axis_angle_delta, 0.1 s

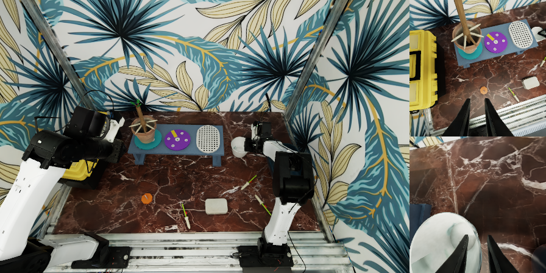R 486 -308 57, 59 12 -80, -1 -99 -16, 32. L 270 210 328, 55 -17 -82, -28 -96 1, 21. Camera -115 -56 882, 62 -2 -78, -1 -100 2

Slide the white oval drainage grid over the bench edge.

right position: 0.2 -0.2 3.1; rotation: -0.38 -0.89 0.25 0.9; gripper: 3.2
left position: 2.4 -1.8 0.7; rotation: -0.33 -0.75 -0.58 2.7; gripper: 2.0
